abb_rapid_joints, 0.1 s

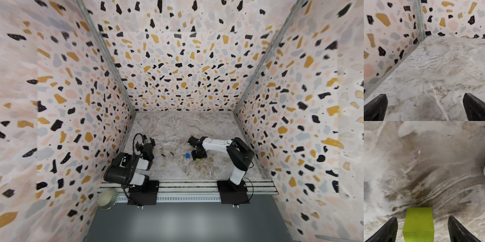R joints 46 104 60 -49 -1 35, 201 -90 19, -2 -1 -100, 20 -98 0, 64. L joints -10 83 6 61 -38 -2, 313 351 117, 86 46 -21, 44 -89 -13, 94. Camera -139 49 877, 66 -1 -75, -1 -100 0
T_ROB_R: MoveAbsJ [46.3,103.7,60.3,-48.6,-0.7,35.1], vmax, fine, tool0;
T_ROB_R: g_MoveTo 64.3;
T_ROB_L: MoveAbsJ [-10.4,82.7,5.7,61.1,-37.5,-2.1], vmax, fine, tool0;
T_ROB_L: g_MoveTo 93.6;

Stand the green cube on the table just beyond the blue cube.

T_ROB_R: MoveAbsJ [46.5,104.2,60.4,-48.1,-0.6,34.9], vmax, fine, tool0;
T_ROB_R: g_MoveTo 64.9;
